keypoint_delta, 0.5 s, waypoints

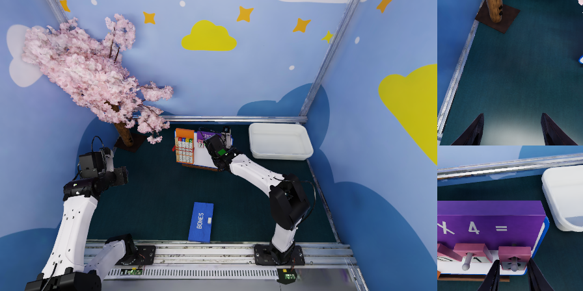R 38 704 554, 13 60 79, 98 1 -17, 28. L -413 683 398, -12 76 64, 98 0 19, 63. Camera 894, 1 78 63, 100 -1 0

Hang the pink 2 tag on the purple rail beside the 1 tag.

R500500501485501502515501496 L500501499505498503496498501
